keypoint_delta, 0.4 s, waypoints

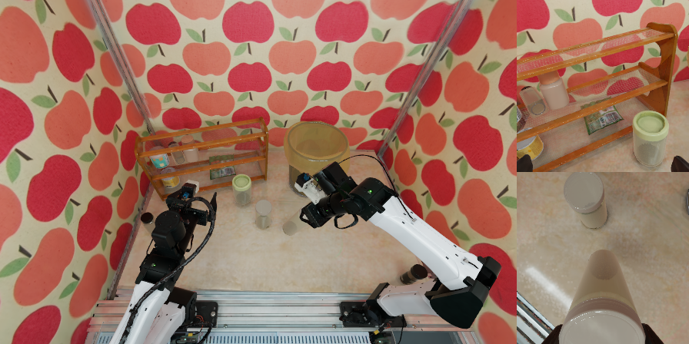R 159 630 370, -34 88 32, 77 6 64, 54. L -184 582 411, 14 11 98, 97 16 -16, 96. Camera 883, 0 76 65, 100 0 0

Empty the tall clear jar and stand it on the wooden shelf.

R482485472466464514439481495 L520520485538517463564474510
